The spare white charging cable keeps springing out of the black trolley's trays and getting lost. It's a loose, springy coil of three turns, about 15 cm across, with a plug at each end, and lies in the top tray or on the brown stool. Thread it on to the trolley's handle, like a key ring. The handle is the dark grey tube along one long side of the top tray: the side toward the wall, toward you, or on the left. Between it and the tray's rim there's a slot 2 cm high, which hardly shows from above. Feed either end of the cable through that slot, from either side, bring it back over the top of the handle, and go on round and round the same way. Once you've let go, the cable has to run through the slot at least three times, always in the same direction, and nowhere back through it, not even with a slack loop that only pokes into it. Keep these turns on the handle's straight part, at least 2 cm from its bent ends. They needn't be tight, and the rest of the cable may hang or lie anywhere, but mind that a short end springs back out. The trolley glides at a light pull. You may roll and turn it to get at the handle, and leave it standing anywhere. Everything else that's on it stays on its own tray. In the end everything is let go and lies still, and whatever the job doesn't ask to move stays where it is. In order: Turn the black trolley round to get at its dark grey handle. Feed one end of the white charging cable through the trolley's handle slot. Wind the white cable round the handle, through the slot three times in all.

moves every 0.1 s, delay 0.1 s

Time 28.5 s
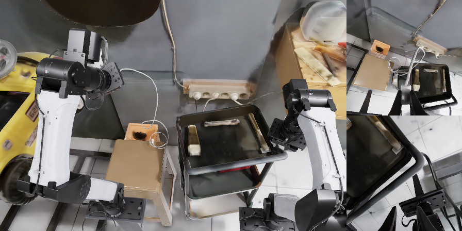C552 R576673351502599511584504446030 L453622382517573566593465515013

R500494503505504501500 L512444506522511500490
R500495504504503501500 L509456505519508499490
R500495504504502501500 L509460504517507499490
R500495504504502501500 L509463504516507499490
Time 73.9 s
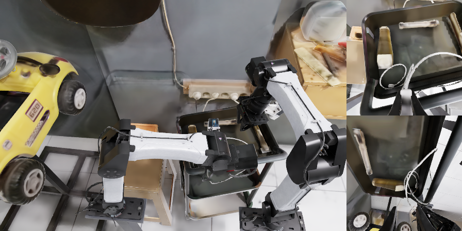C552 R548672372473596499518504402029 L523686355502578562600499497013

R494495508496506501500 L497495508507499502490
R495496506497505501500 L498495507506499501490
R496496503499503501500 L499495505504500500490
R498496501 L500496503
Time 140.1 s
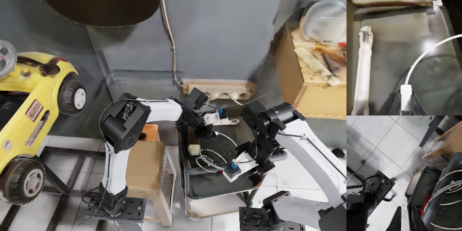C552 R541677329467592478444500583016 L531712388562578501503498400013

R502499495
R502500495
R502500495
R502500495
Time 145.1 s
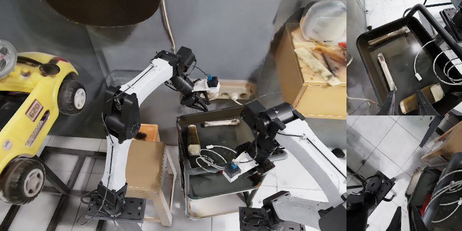C552 R541677329467592478444500583017 L522677396566572476468498405032

R502500495
R502500495
R502500494
R502500495
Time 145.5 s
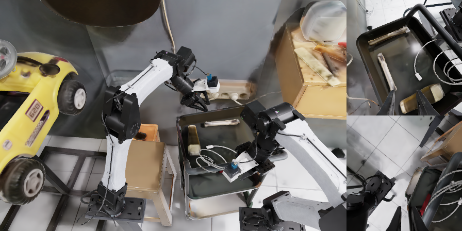C552 R541677329467592478444500583017 L522677396566572476468498405032

R502500495
R502500495
R502500495
R502500495
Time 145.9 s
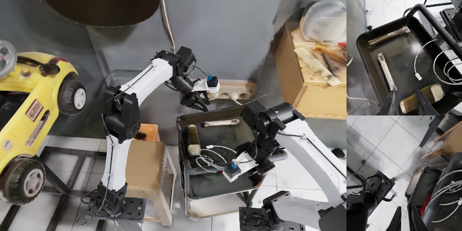C552 R541677329467592478444500583017 L522677396566572476468498405032

R502500495
R502500495
R502500495
R503500495
R503500495
R502500495
R502500495
R502500495
R502500495
R502500495
R502499495
R502499495
done
